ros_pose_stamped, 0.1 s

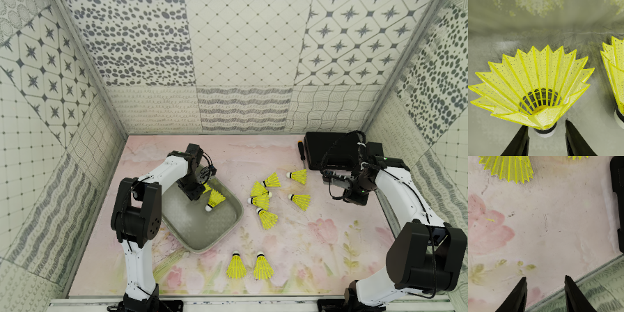R 329 -350 132, 23 0 -97, 88 -44 21, 38. L 395 206 33, 9 -1 -100, -73 -68 -6, 36. Camera -104 49 878, 64 0 -77, -1 -100 0
right_pose: {position: {x: 0.3289, y: -0.3498, z: 0.1315}, orientation: {x: 0.842, y: 0.527, z: 0.098, w: 0.064}}
right_gripper: {position: 0.0378}
left_pose: {position: {x: 0.3947, y: 0.2060, z: 0.0327}, orientation: {x: -0.914, y: 0.403, z: -0.043, w: 0.015}}
left_gripper: {position: 0.0364}

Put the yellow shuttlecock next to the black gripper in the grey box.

right_pose: {position: {x: 0.3289, y: -0.3497, z: 0.1314}, orientation: {x: 0.842, y: 0.527, z: 0.098, w: 0.063}}
right_gripper: {position: 0.0370}
left_pose: {position: {x: 0.3855, y: 0.2029, z: 0.0446}, orientation: {x: -0.913, y: 0.406, z: -0.020, w: -0.013}}
left_gripper: {position: 0.0368}
